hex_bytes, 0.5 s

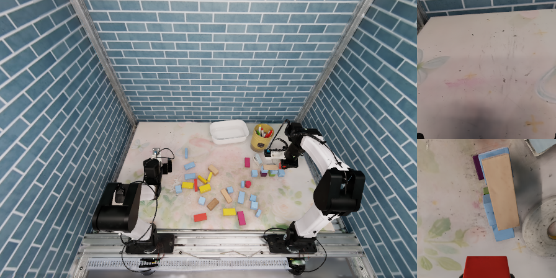R 380 740 445, 0 100 5, 24 -5 97, 28. L -259 787 502, -13 40 91, 99 11 10, 94. Camera 884, 1 77 64, 100 -1 0

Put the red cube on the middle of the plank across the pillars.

9388EE87C7F4803661D7F800800800800800800000
